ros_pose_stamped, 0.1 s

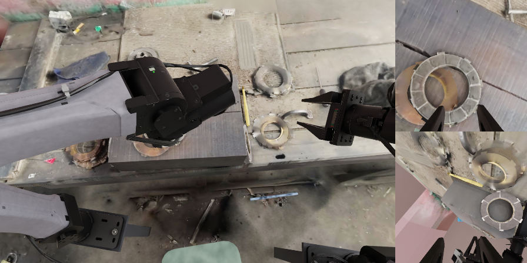R 293 -173 152, 43 66 -62, -85 6 -53, 46. L 241 115 142, 40 19 -90, 58 -81 8, 41. Camera 24 2 597, 40 11 -91, 14 -99 -5
right_pose: {position: {x: 0.2928, y: -0.1726, z: 0.1521}, orientation: {x: -0.684, y: 0.584, z: 0.053, w: 0.434}}
right_gripper: {position: 0.0457}
left_pose: {position: {x: 0.2414, y: 0.1148, z: 0.1419}, orientation: {x: -0.925, y: -0.304, z: -0.225, w: 0.029}}
left_gripper: {position: 0.0407}

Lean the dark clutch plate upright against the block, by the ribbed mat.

right_pose: {position: {x: 0.2928, y: -0.1724, z: 0.1522}, orientation: {x: -0.684, y: 0.584, z: 0.054, w: 0.434}}
right_gripper: {position: 0.0458}
left_pose: {position: {x: 0.2501, y: 0.1110, z: 0.1527}, orientation: {x: -0.910, y: -0.287, z: -0.291, w: 0.074}}
left_gripper: {position: 0.0403}
